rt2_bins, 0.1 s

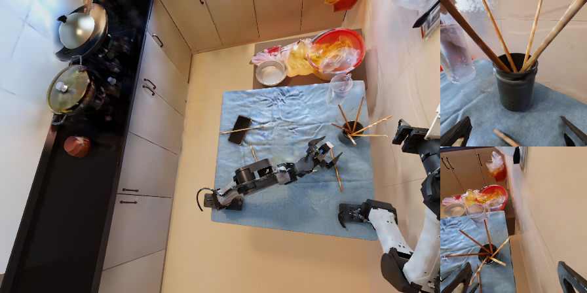R 248 -351 384, 83 -15 -54, -17 -99 1, 93. L 272 -179 80, 65 -75 -13, -75 -66 -1, 93. Camera 2 4 1060, 25 30 -92, 8 -95 -29

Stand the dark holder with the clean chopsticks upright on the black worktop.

0 128 128 128 128 128 128 0 129 126 127 128 128 128 0
